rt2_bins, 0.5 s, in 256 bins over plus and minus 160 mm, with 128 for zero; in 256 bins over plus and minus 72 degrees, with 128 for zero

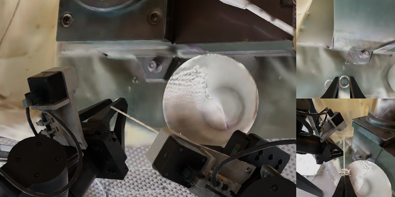R 191 13 123, 47 82 -32, 87 -50 0, 2. L 245 144 37, 76 -12 -63, -2 -98 17, 18. Camera 151 -200 722, 14 39 -91, 6 -92 -39

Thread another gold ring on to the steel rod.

0 128 128 128 128 128 128 255 134 116 222 92 146 134 207
